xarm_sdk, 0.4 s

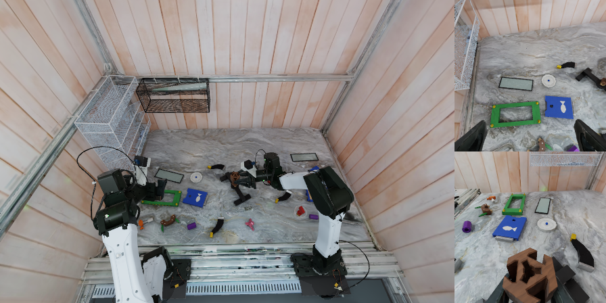R 351 7 100, 6 97 -25, 100 -6 0, 40. L 248 327 275, 81 -14 -58, -18 -98 -1, 92. Camera -117 59 880, 63 -1 -78, -2 -100 0
right.set_servo_cartesian([351.5, 7.3, 100.4, -179.8, -75.3, 86.0])
right.set_gripper_position(366)
left.set_servo_cartesian([248.4, 326.9, 274.7, -179.4, -54.9, -10.8])
left.set_gripper_position(850)

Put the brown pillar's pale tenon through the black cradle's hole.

right.set_servo_cartesian([351.3, 7.4, 85.5, -179.8, -75.3, 86.1])
right.set_gripper_position(238)
left.set_servo_cartesian([248.5, 327.0, 274.8, -179.3, -54.9, -10.9])
